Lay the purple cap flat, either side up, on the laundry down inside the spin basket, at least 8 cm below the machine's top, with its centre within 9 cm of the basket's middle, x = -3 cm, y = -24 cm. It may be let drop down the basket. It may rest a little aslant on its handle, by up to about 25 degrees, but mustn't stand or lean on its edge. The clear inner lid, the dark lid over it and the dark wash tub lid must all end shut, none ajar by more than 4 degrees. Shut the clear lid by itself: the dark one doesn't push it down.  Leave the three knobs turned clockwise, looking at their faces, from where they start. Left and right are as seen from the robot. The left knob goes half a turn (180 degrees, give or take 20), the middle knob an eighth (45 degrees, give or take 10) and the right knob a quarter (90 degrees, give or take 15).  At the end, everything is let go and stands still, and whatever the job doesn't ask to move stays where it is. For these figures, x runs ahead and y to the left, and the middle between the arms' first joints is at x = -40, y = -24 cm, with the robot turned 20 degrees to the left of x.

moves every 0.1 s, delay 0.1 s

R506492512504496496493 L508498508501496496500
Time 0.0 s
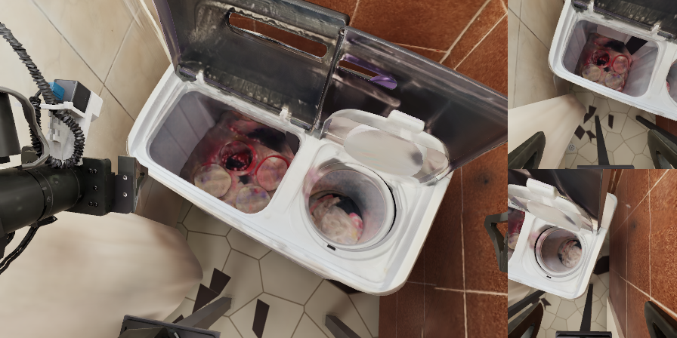C571 R578598263506588547599502485094 L444599285508588546599499486094

R513485523508492493493 L517497516502492491500
R515481528510490491500 L519496520503490490500
R519473534513488488493 L522493526505488487500
R519468536515486487493 L524489528507486485500
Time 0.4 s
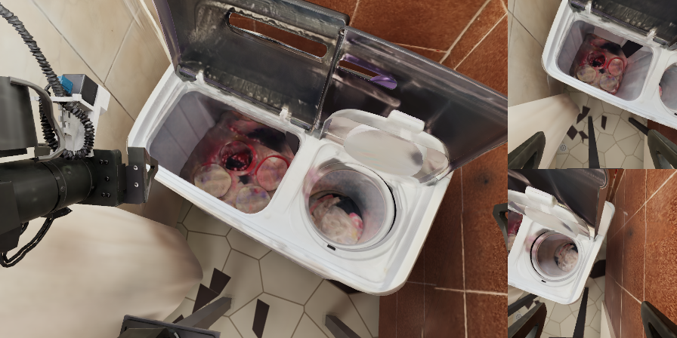C571 R581597268507587550599497490086 L447600288510588546599493492094

R517469533515487488500 L522488526507487487500
R518469534515486487492 L524486528507486485500
R519468535515486485492 L525485531507485484500
R517469532514487486500 L522485529507487486500
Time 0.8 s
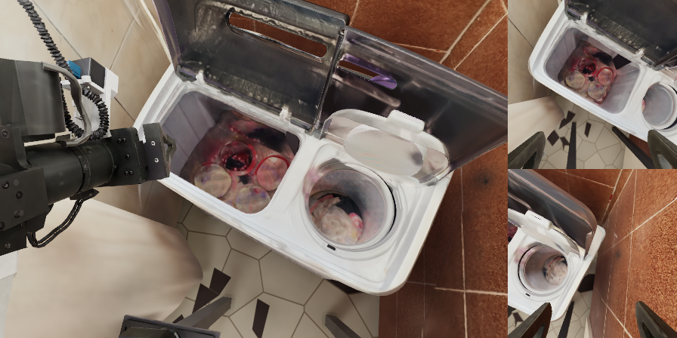C571 R587591277510580559599487500076 L454600294514586550598482503094

R518467533514486484493 L524483530508486485500
R519466534515485483493 L526481532509485484500
R517468530513487485500 L522481528509487486500
R518471533513486484493 L524481531509486485500
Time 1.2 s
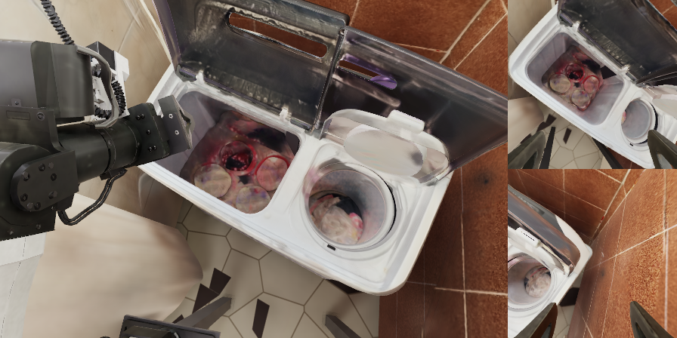C571 R592585286513572568596474509067 L461600301519582554594469515094

R519471536513485482493 L524480533509484484500
R515474531512487485500 L520481529509486487500
R515481535510485484492 L521481531509485487500
R514487539509483484492 L521479532510484486500
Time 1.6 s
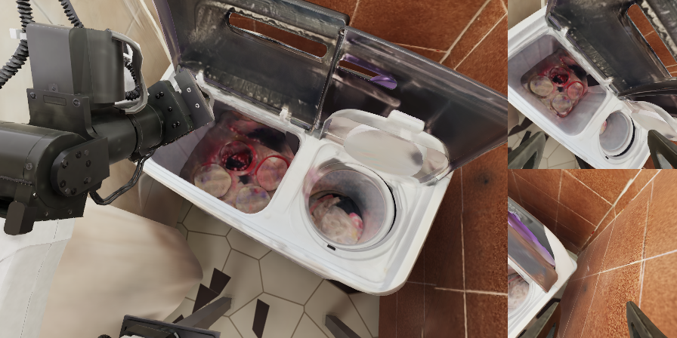C571 R598581295514566574591462517059 L468599308522578559587457524094

R512489537508484485500 L519480530509486487500
R507502535505484489493 L519480530509486487500
R501510532503484491493 L517479529509486488500
R497515534502483493500 L519478530510486487500
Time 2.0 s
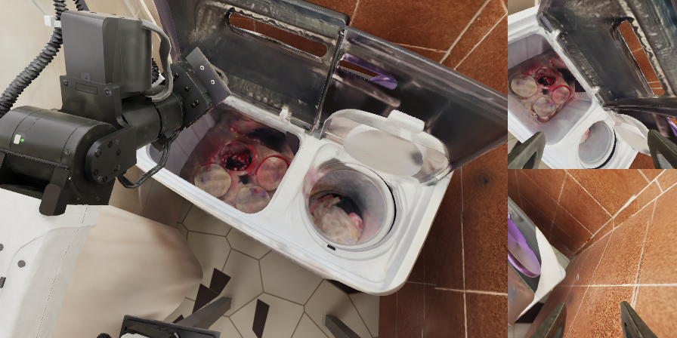C571 R601585304510564577584453528049 L474598314523574564578447533094

R496510528502486495500 L515480524509489490500
R497503519503490496500 L518480528509487487500
R495491512505493497500 L523477533510484485500
R494483508507494497500 L530476539511482482500
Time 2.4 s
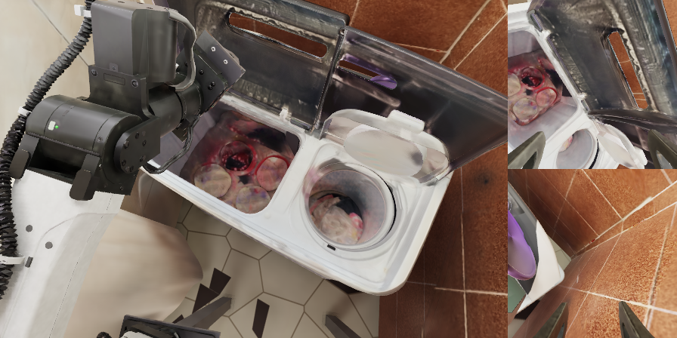C571 R602592310505566575580452537047 L480597320522569568568439540094

R494483507506495497500 L532477541511480481500
R494484507506496497500 L529477540511480481500
R495485506506496498500 L523475536511481482500
R495488506505497498500 L518475531510483484500
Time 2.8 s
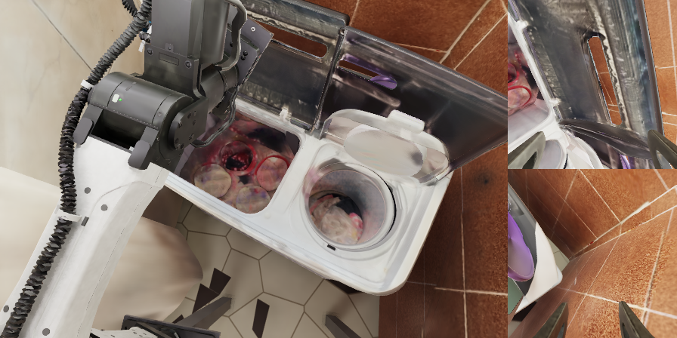C571 R602591311504565576578450538047 L490596330521563575552428546094

R496491503503498499500 L510477522509487488500
R498494502 L509479519508489490500
R499497500 L509481517507490491500
L511482517507491492500
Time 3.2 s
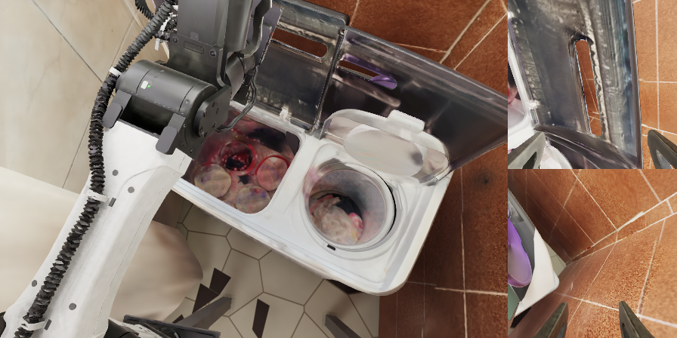C571 R600588312503562579577448538047 L494594335518558579539421548094

R500502499 L510484515507493493500
R501502499 L509486514506493494500
R501502499 L508485514507494494500
R501502499 L508484514507494494500
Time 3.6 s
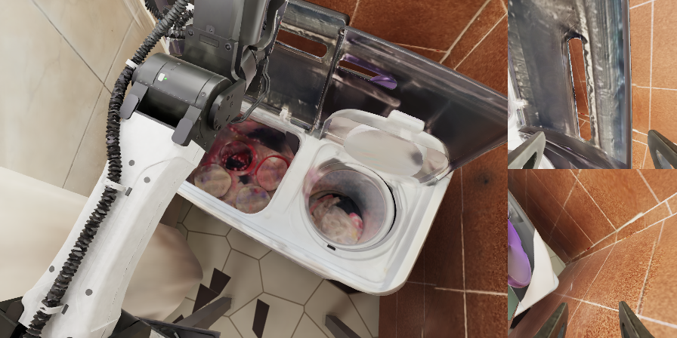C571 R600588312503562579577448538047 L496593338517556581532419549094

R500502499 L508485512506494494500
R500502499 L507485511506495496500
R501502499 L505486509506496497500
R500502499 L503487507505497498500
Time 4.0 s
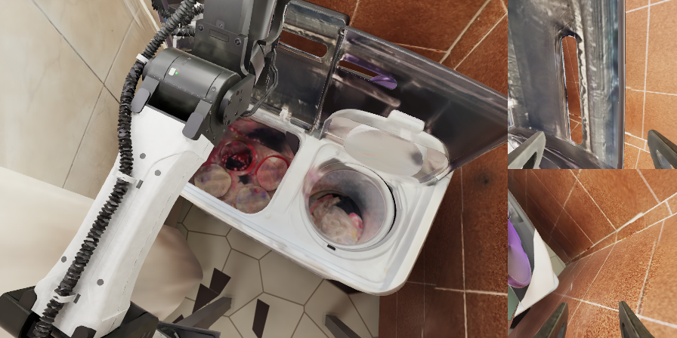C571 R600588312503562579577448538047 L498593340516554583527417549094

R500502499 L502487507505498498500
R500502499 L503488506505498498500
R500502499 L503489506505498499500
R500502499 L502490505504499499500
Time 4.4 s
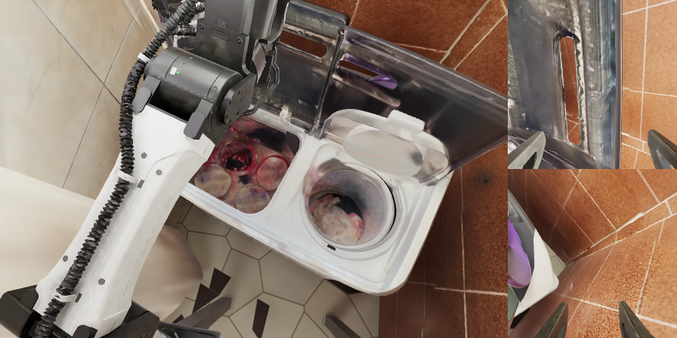C571 R600588312503562579577448538047 L498592341515553584526416548094

R500502499 L502493504503499499500
R500502499 L501496502
R500502500
R500502500
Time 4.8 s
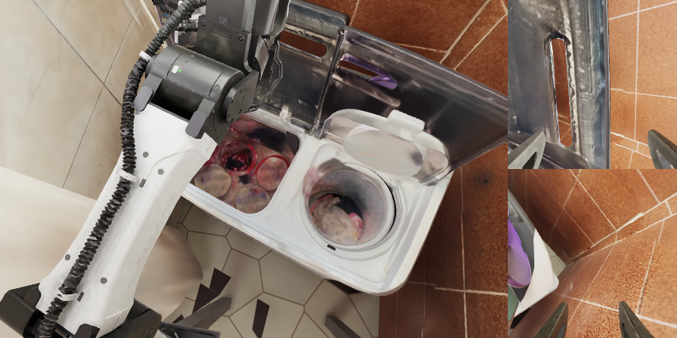C571 R600588312503562579577448538047 L498589342514550586524414546094

hold
hold
hold
R500502500
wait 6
R506514503496499500500 L506508511
R511526506493498500500 L512516522
R514533508491498500500 L515521527
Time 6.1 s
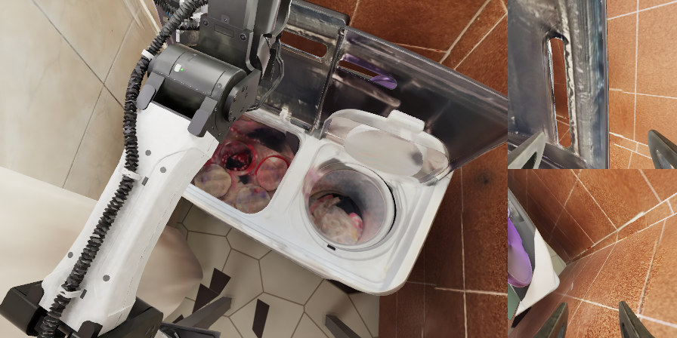C571 R600589312503563578577449539047 L499590343514549586524414545094

R514539509490496501500 L513526523499501501495
R512538508490495500500 L509522516499501500495
R511529505492495500500 L506511511
R506530505492494501500 L500506499502501499485
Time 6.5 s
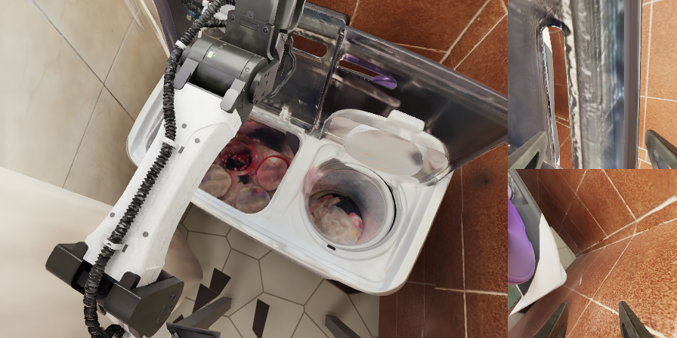C571 R602603316498572569576456548047 L503598350514551585525416547090

R502533505491492502500 L494506489501501499485
R499530504492492502500 L492507484500501500492
R495534504491491504500 L484499470500501500490
R490536503491489505500 L478499460498501501490
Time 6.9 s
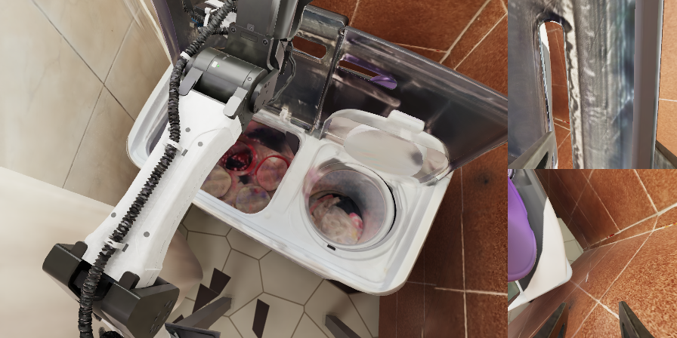C571 R603614317494579561573462556047 L503600350515548586523413544074

R490531503492490505500 L476501457497501502494
R486534502491489507500 L475506455496501502495
R483535501491488508500 L476508456497501502495
R481533500492488508500 L476509457497501502500
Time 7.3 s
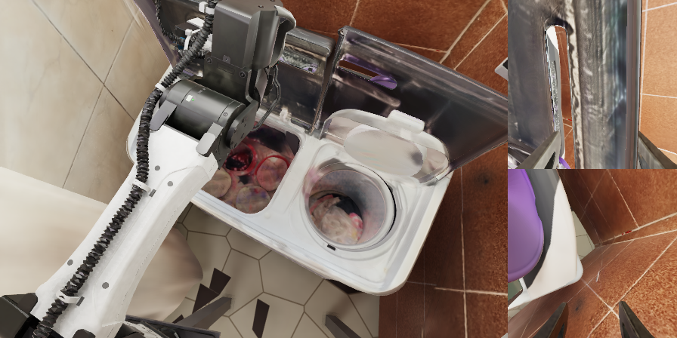C571 R602625318488584552570470565047 L497598339515547587523413543064

R480534497491488510500 L476510456496501502500
R479534495491488510500 L476510456497501502500
R479533495491488511500 L476509456497501502500
R483523495493491509500 L482507467
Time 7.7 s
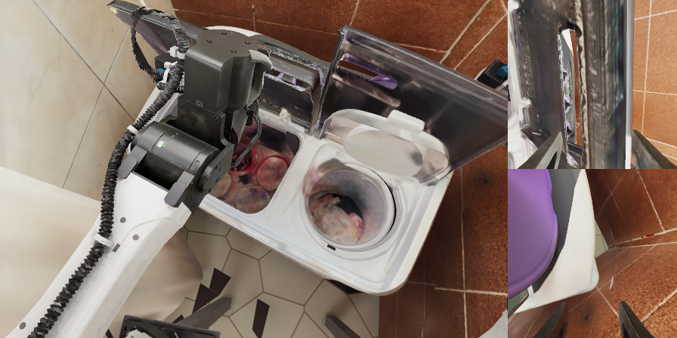C571 R598636318478588542565481573047 L491600327515549586524414545063

R483517495495492510500 L484503472
R484511495496493510500 L485504473
R484509495497493510500 L484505471
R485510496497493510500 L485502473
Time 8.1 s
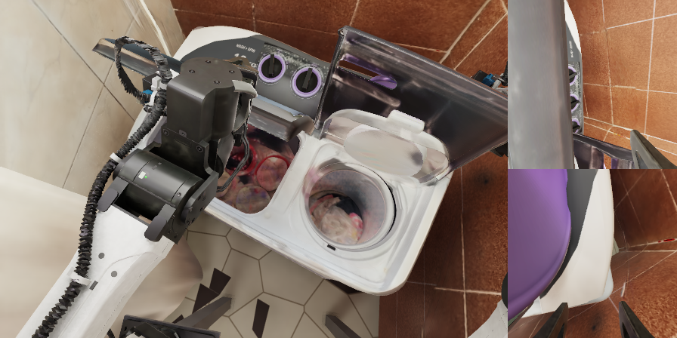C571 R596642317472589536562488578047 L487601321514550586524414546063

R485510495497494510500 L487498477
R487508495497495509500 L488499479
R487507495497496508500 L489500480
R488506496498496508500 L489501480
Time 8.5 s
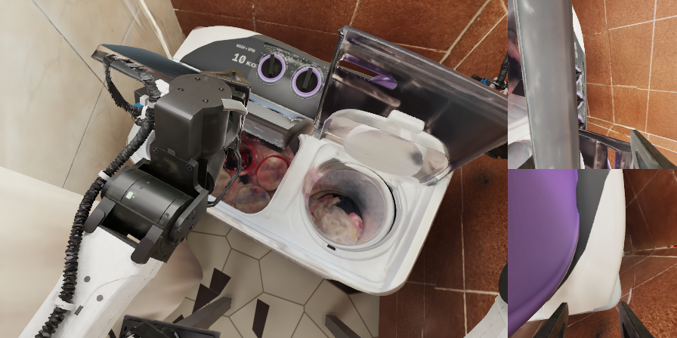C571 R594645316467588533559492580047 L485601317514550586524414546063

R488506496498496508500 L489501480
R488507496497496508500 L489501480
R489507496497496508500 L491501483
R490505496498497507500 L492501486
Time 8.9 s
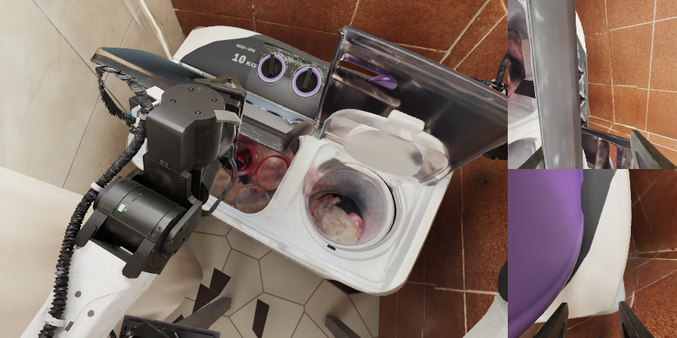C571 R593646316464588532558494581047 L484601314514549586524414545063

R490502496498497507500 L493502488
R491501496498498506500 L493502488
R491501496498498506500 L493502488
R491501497498498506500 L493502488
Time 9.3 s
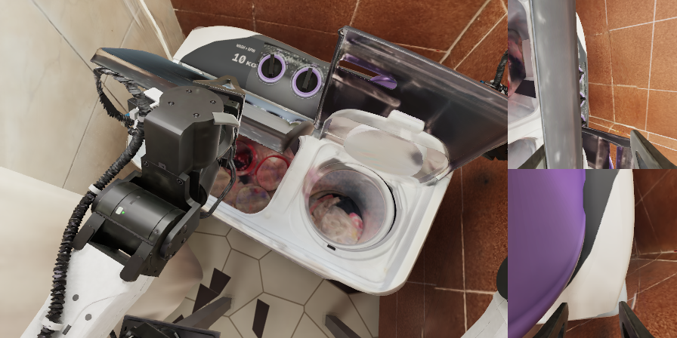C571 R593647316463588531557495582047 L484601313514549586524414545063

R493502497499499505500 L495501490
R495501498499499504500 L497500494
R496501498 L500501498
R498501498
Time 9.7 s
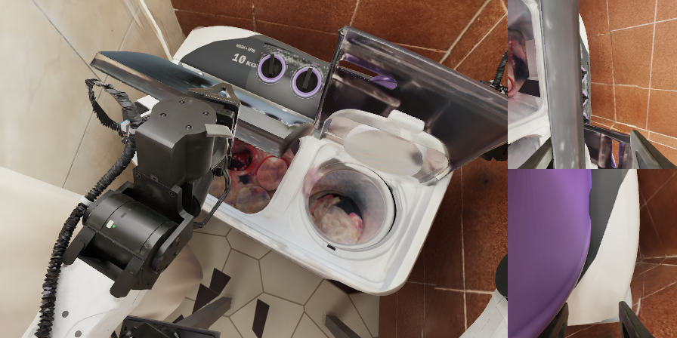C571 R591647316459586530556498583047 L482601311514550585524414546063

hold
hold
hold
hold
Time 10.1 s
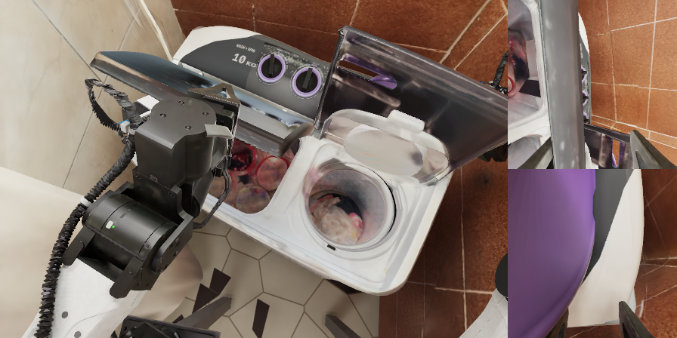C571 R590647315458586529556500583047 L482601311514550585525415546063

hold
hold
R502504500499500498500 L495512491499500500505
R504509500497500497500 L490522482499500500505
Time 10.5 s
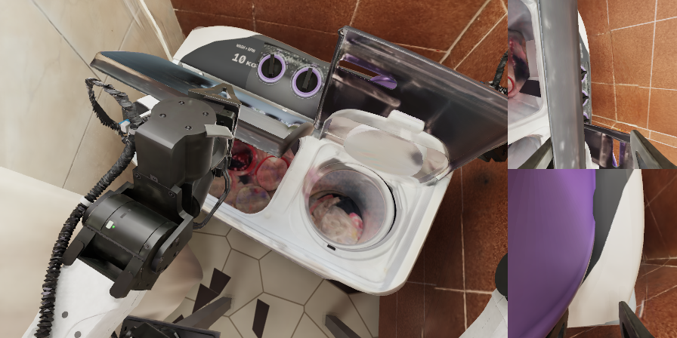C571 R590647315458586529556500583047 L482602310515550585525415546063

R505513499496500495500 L486529475499500500500
R505511499496499495500 L491513484
R502507497497499498500 L493509489503499498508
R498503497498498501500 L493510490504499498508
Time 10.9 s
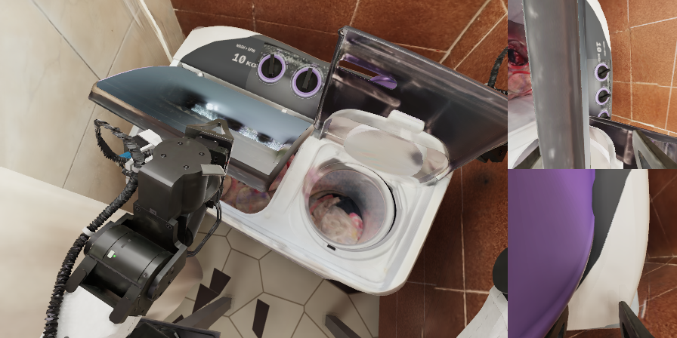C571 R591650315458587527556501583047 L478613301514556581528419551068

R496501496498498504500 L490520484502499499500
R496500497498498504500 L493512490
R494495497500498505500 L495511493503499499508
R492491495501499506500 L495515495503499499508
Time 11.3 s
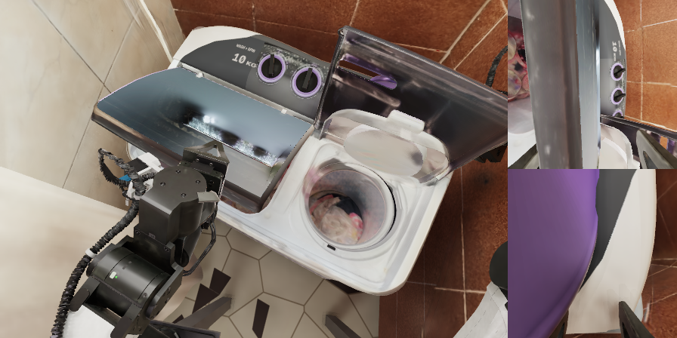C571 R590651315456586525554504584047 L475622295513559580530421554076

R491487495502499507500 L493525491502499500505
R493488496501499506500 L495515496
R493486495502499506500 L497514498503499499506
R494483496503499506500 L498515501504499498506
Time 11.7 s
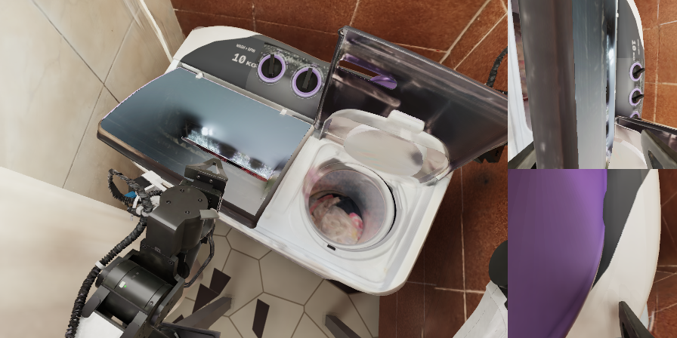C571 R587649315451584525552506585047 L472633290512563577531424557083

R493482496503500506500 L497525498503499499500
R494483495502500505500 L499516501503499499500
R493481495502500505500 L500514503503499499506
R493478494503500505500 L501516506504499498506
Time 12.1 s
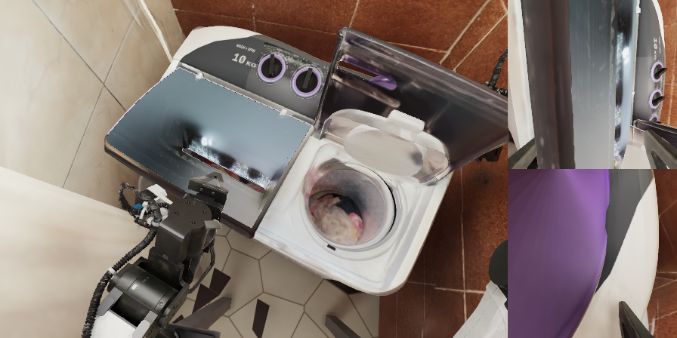C571 R586648315447581526551506586047 L470644286510566574533428560089

R492475494503500505500 L500526505503499499500
R492472494504500505500 L500534504501499500500
R492469494504499505500 L501534506500499501500
R493469494505500504500 L503522509
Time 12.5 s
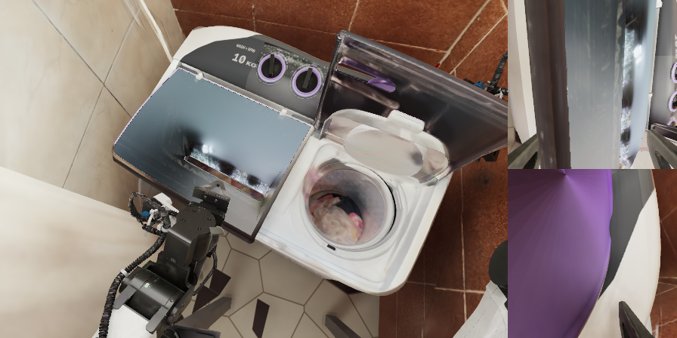C571 R584647315444578526550507586047 L469656284509569571535431563093

R493467494505500504500 L504516511503499499500
R493469494505500504500 L504512512504499498500
R494470493505500503500 L504507512505499498500
R495471493504500502500 L501502506505499498500
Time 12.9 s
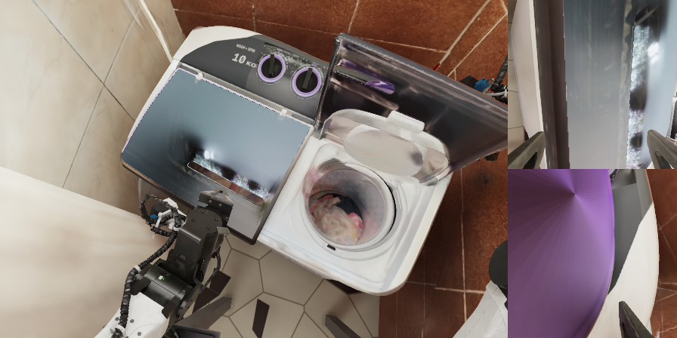C571 R582644315440576527549508587047 L469665283508572569536434566093

R497472493504500501500 L498499501505499498500
R498473493504501500500 L498498501504498498500
R498473494504501500500 L497494498503498499500
R499474494504501500500 L496492498503498499500
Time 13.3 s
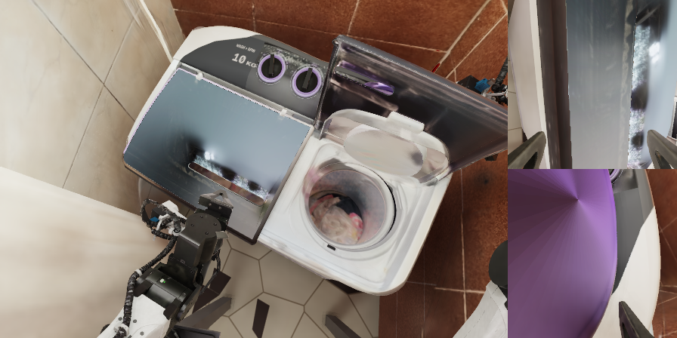C571 R582643315439575527549508587047 L468666283509571570536432564093

R499476495503501500500 L494493495
R500484495 L492498492
R501494497 L491502490497498502500
L490504488496498503500
